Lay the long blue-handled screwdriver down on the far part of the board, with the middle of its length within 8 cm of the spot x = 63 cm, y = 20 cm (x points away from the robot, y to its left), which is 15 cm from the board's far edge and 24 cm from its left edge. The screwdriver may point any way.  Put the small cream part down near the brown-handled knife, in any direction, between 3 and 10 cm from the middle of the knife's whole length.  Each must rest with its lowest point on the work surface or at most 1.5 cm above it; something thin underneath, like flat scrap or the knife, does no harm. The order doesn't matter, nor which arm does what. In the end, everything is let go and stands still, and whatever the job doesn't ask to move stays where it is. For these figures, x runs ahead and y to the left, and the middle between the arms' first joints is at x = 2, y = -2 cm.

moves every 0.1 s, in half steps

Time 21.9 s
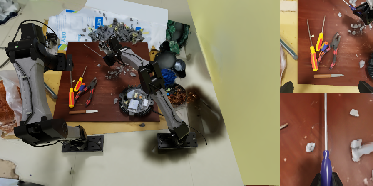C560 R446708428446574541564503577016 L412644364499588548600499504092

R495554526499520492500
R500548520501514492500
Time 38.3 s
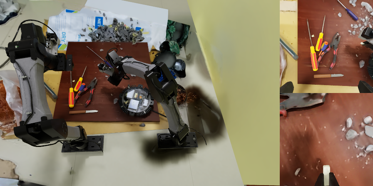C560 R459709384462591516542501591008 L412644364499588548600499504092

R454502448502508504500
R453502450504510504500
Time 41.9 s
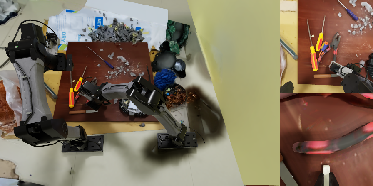C560 R434721354461590520545500589008 L412644364499588548600499504092

R502498498498498500515
R502498498498498500515
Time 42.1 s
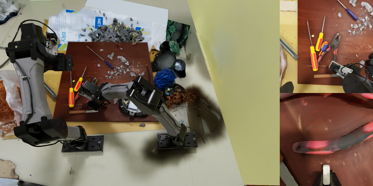C560 R434721354461590520545500589017 L412644364499588548600499504092

R502498498498498500510
hold
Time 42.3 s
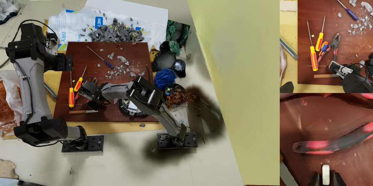C560 R434721354461590520545500589022 L412644364499588548600499504092

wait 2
R502482500
R502468500
R508442497
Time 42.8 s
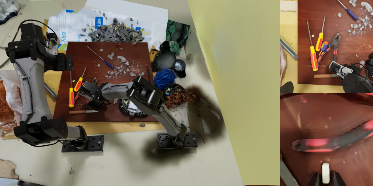C560 R435721353463591519545500589022 L412644364499588548600499504092

R511414495
R530380487502500504510
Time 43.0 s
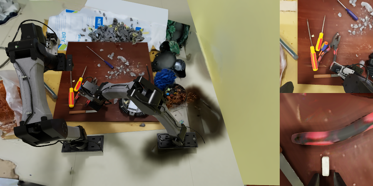C560 R437719352465592518545500589024 L412644364499588548600499504092

R544352483503500508510
R561350477503500508518
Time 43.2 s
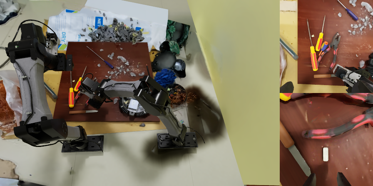C560 R439707351462590519545500589034 L412644364499588548600499504092

R580374469502500504513
R574422468498500498512
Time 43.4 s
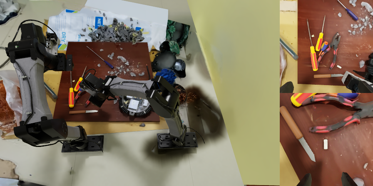C560 R444697349459589520545500589045 L412644364499588548600499504092

R564454473497500494506
R540476485497500494500
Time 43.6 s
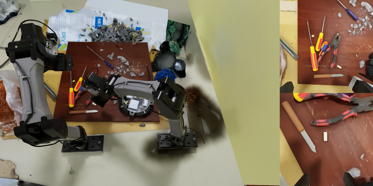C560 R448695347460590520545500589049 L412644364499588548600499504092

R525484491
R517484494
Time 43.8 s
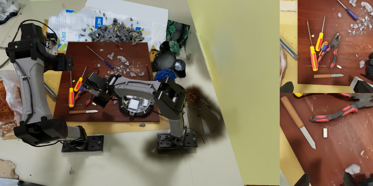C560 R449695347462590519545500589049 L412644364499588548600499504092

R513482495
R510482497
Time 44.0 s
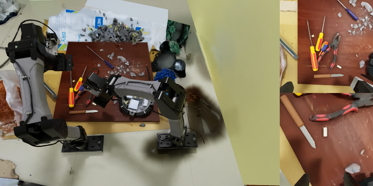C560 R449695347462591519545500589049 L412644364499588548600499504092

R510482499
R506482499
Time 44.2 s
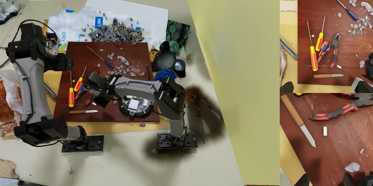C560 R450694346462590519545500589049 L412644364499588548600499504092

R504486498
R502494500
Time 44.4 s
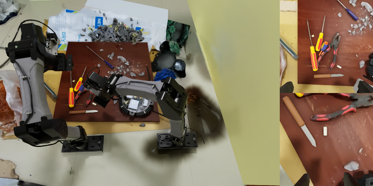C560 R450693346461590519545500589049 L412644364499588548600499504092

hold
hold
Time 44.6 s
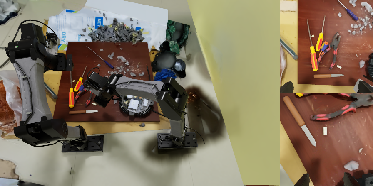C560 R450692346461590519545500589049 L412644364499588548600499504092

hold
hold
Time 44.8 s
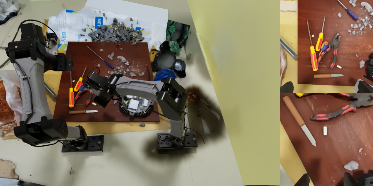C560 R450692346461590519545500589049 L412644364499588548600499504092

hold
hold
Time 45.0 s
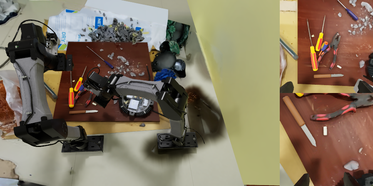C560 R450692346461590519545500589049 L412644364499588548600499504092

hold
hold
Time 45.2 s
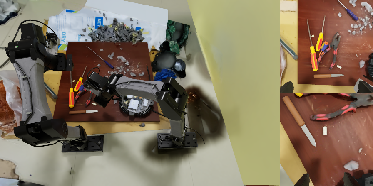C560 R450692346462590519545500589049 L412644364499588548600499504092

hold
hold
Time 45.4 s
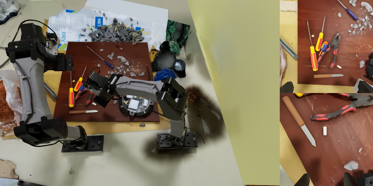C560 R450692346462590519545500589049 L412644364499588548600499504092

hold
hold
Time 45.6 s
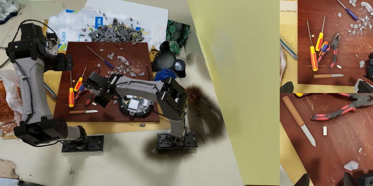C560 R450692346462590519545500589049 L412644364499588548600499504092

done
